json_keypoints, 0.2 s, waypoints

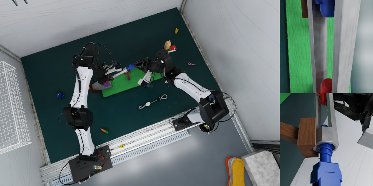R 377 -97 201, 54 77 -35, 5 39 92, 26. L 380 54 137, -13 -42 -90, -99 6 12, 28. Camera 9 12 1093, 23 -8 -97, -34 -94 0
{"right": {"points": [312.4, -188.9, 242.4, 376.1, -105.8, 179.5, 378.2, -88.1, 221.7]}, "left": {"points": [396.4, 104.4, 244.8, 356.3, 55.2, 140.1, 404.4, 52.2, 134.4]}}

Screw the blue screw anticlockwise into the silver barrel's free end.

{"right": {"points": [312.9, -193.6, 247.9, 379.9, -116.0, 173.3, 379.6, -85.8, 249.2]}, "left": {"points": [396.4, 104.4, 244.8, 370.3, 54.3, 138.4, 390.1, 53.0, 136.0]}}
